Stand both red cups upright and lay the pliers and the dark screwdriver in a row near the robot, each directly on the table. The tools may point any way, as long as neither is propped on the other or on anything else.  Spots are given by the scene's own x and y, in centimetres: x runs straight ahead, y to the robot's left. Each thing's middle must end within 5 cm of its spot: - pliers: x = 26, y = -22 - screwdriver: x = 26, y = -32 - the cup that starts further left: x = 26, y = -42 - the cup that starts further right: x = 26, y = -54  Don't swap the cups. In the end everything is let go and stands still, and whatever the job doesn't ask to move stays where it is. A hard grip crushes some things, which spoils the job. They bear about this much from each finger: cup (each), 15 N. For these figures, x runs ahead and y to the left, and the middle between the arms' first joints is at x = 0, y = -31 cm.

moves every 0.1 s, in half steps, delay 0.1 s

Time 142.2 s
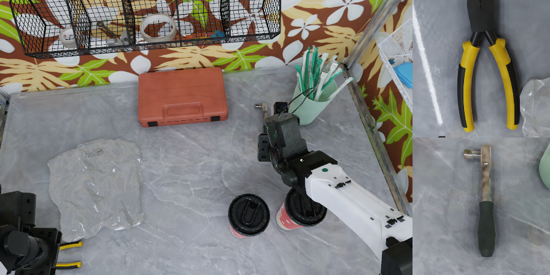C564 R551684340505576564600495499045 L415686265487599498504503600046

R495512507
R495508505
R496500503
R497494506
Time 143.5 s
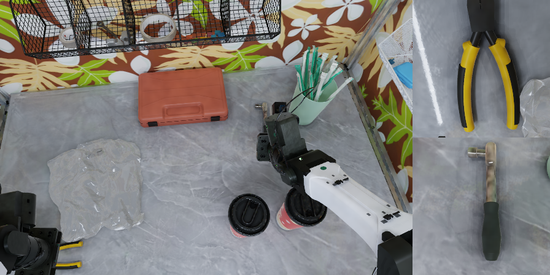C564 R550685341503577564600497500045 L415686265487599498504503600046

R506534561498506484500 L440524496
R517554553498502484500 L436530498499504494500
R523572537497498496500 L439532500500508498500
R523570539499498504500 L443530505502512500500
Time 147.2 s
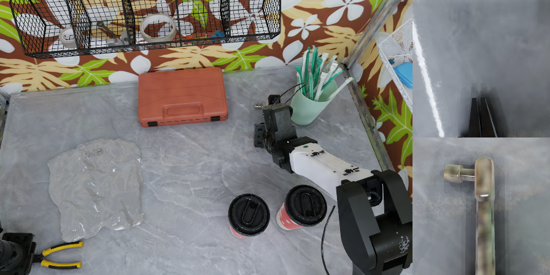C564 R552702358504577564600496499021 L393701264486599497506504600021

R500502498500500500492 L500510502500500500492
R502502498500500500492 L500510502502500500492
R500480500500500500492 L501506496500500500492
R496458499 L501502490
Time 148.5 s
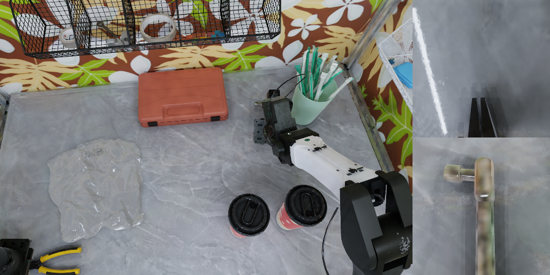C564 R552698358505579561600495499021 L394697261487599496505505600021

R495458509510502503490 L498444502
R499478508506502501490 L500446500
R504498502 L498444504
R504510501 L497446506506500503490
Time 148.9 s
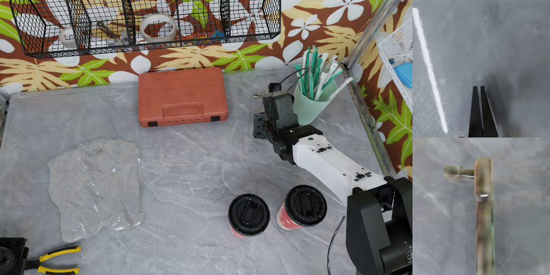C564 R550691359503576565600497499021 L394693261487599496506505600017

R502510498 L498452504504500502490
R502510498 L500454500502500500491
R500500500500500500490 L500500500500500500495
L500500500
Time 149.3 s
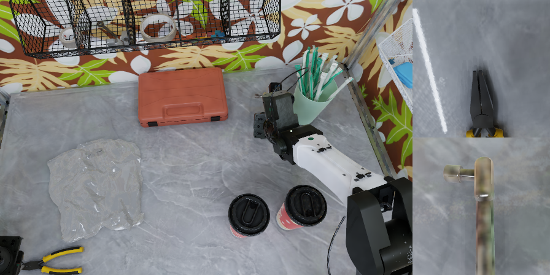C564 R551691359504576565600497498021 L394690261487599496505505600000

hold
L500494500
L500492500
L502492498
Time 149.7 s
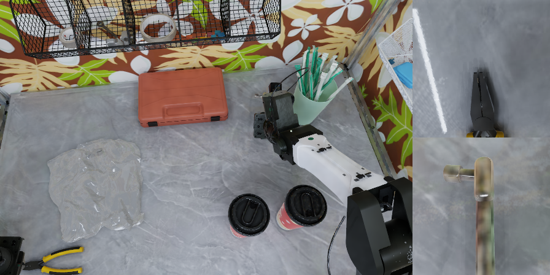C564 R551691359504576565600497498021 L394690261487599496505504600000

L502492498
L502492498
L502492498
L500492500
L500492500
L500492502
L498494504
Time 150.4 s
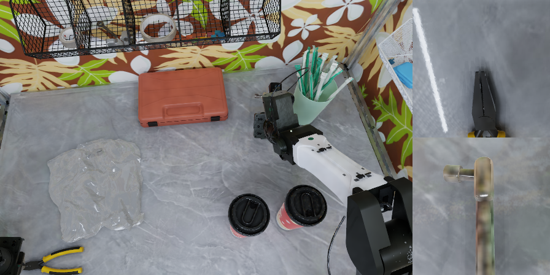C564 R551691359504576565600497498021 L394691260487599496505505600000

L497494506
L497494506
L498496504
hold
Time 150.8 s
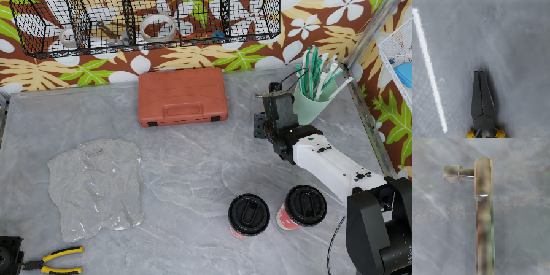C564 R551691359504576565600497498021 L394690261487599496505505600000

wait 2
R482490486500502500490 L508496501502502514540
R463478471500506500490 L516494500502504529540
R447466457500508500490 L523494497503504541531
R440454450500510502490 L523500491502500547507
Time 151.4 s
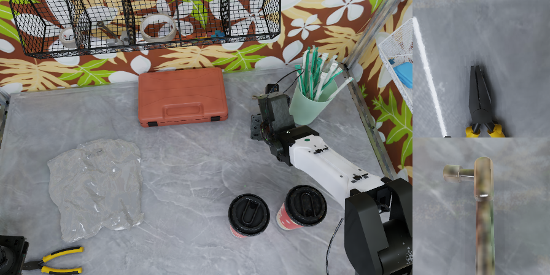C564 R547690357504577564600496498021 L396688261480598498509504600040

R446450449502514502490 L515502490502496551500
R454454448500518500490 L509500489503494553500
R456462448500520500490 L507498491505492555500
R455468446500520498490 L505496491507492557500
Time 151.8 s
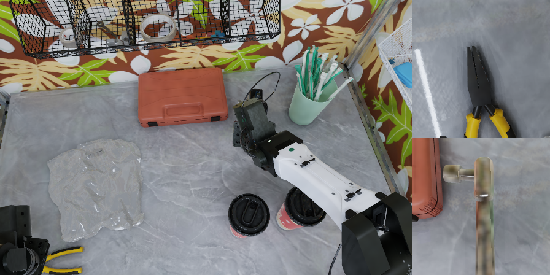C564 R535684349505577564600498495021 L402687261458591501515505599045

R455476442500520498490 L505494491508492560500
R457482442500522498490 L504492488510492560500
R459488442500522498490 L502490486510492560500
R461494443500524498490 L502492484509492558500
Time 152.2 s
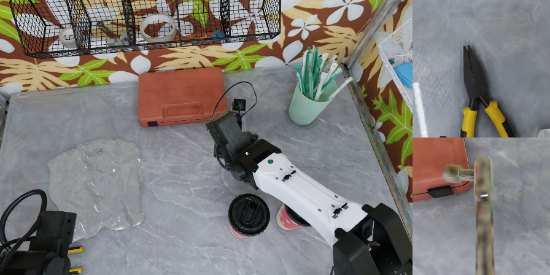C564 R524682339508577563599498490021 L407686262436577507517505598045

R463506441500524498490 L494496483505492543500
R465520441499524496490 L484498480502490529500
R467536439499522496490 L480500479500490518500
R469548442497522494490 L483504478496494514500
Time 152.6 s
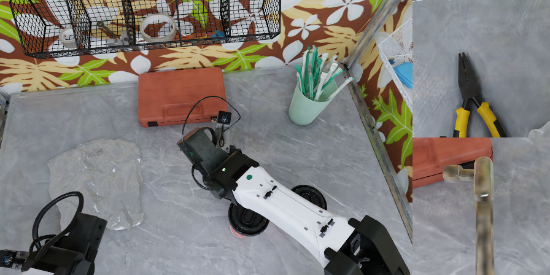C564 R513680330510577563599501483021 L409684263425565510516503599045

R473560440495522491490 L486508480494496511500
R473562440495520489490 L488508480493496509500
R476558436497518490490 L490508483493498507500
R480554433497514490490 L493504489495498505500
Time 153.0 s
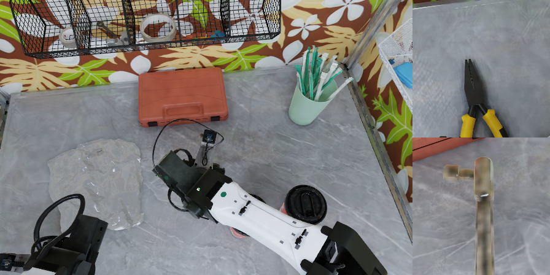C564 R504685319513578561597502477021 L407685261422562508513504599045

R485550429500510488490 L497502494
R489548428500508488490
R500548423500502486490
R510552419498498484490
